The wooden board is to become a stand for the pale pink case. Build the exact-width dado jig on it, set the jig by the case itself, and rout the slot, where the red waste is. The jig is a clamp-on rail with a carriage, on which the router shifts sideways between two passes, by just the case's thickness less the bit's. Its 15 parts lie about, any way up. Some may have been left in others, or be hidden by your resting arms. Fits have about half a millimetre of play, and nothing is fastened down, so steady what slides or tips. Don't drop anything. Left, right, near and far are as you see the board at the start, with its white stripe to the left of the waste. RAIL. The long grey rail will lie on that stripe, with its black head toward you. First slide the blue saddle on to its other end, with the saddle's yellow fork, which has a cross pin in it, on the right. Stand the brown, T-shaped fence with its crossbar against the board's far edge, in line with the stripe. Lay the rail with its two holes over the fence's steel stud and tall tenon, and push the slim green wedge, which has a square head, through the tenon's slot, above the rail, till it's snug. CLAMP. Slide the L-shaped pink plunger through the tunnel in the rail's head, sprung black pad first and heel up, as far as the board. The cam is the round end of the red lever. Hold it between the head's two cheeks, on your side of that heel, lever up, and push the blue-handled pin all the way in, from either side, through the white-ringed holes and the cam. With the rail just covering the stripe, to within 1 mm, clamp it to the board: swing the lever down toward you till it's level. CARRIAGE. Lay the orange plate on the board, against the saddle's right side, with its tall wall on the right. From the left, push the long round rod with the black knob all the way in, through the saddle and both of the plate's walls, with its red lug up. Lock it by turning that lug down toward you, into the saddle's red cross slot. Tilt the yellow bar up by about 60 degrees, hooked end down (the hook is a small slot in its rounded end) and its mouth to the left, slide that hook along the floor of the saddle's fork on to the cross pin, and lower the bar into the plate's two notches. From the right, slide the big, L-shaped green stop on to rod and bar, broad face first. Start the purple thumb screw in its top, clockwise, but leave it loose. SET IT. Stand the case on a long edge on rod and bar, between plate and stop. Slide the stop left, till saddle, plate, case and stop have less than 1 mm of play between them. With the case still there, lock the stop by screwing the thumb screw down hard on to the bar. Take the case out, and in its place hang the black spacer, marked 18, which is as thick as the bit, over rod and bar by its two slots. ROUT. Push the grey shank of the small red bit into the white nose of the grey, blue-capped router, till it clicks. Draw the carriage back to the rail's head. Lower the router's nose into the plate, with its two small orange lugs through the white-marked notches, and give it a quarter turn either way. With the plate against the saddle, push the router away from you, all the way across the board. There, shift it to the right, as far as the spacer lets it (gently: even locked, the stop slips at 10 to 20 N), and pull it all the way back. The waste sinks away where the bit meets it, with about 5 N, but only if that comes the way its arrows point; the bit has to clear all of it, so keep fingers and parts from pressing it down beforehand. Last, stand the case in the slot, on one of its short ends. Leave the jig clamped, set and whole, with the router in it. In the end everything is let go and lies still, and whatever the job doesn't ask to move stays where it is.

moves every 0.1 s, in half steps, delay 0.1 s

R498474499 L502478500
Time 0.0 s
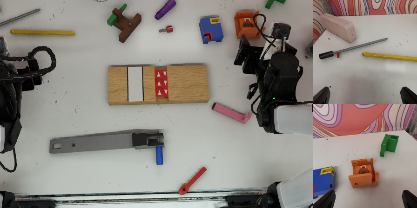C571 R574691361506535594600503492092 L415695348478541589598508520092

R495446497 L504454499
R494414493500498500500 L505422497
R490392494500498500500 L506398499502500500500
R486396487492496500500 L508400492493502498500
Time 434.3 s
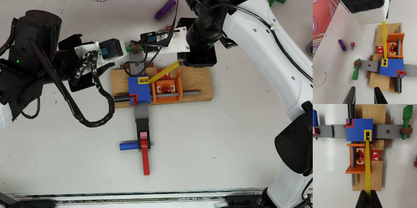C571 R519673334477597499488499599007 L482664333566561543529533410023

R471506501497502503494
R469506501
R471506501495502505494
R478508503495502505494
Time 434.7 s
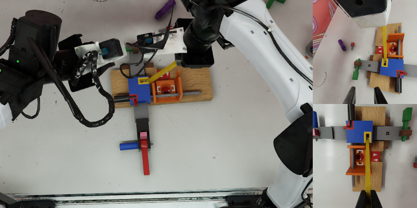C571 R517672333478598500488498599007 L482664333566561543529533410023

R484510504493504506494
R484510504493504506494
R485510506493504506494
R487508505493504506494
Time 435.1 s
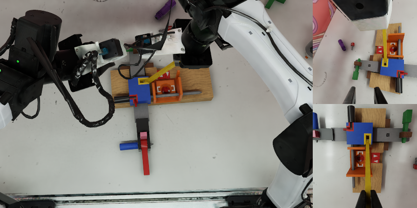C571 R516672333477597499488498599007 L482664333566561543529533410023

R491506504
R494506501
R496506499
R496506501
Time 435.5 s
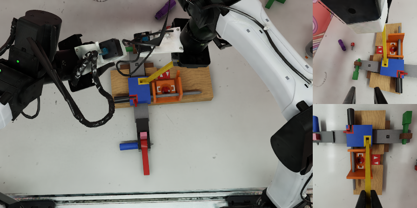C571 R515673333477597498490500599007 L482664333566561543529533410023

R496506499
R496506499
R496504499
R496504499
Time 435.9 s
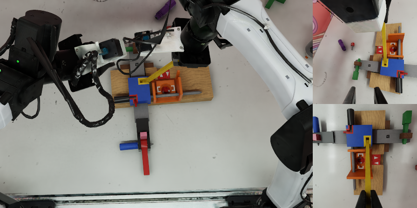C571 R516673334476597497490500600007 L482664333566561543529533410023

R496504499
R496504499
R496504499
R505510503499498511494
R516514504499500521494
R524524506498500533494
R528528505501496539494
R530536505503494545494
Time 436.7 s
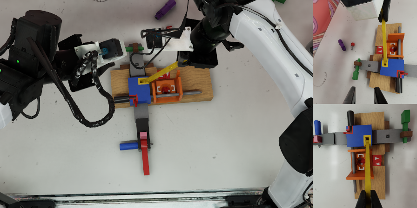C571 R519675334464593494493503600007 L482664333566561543529533410023

R531540507504494550494
R531546507505494552494
R529548507506494550494
R522546507508494548494
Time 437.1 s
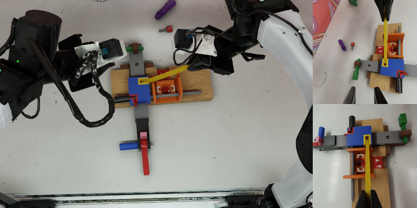C571 R524681334442581492494505600007 L482664333566561543529533410023

R518544506507494546494
R514546507507494544494
R512546507507496544494
R508546506507496544494
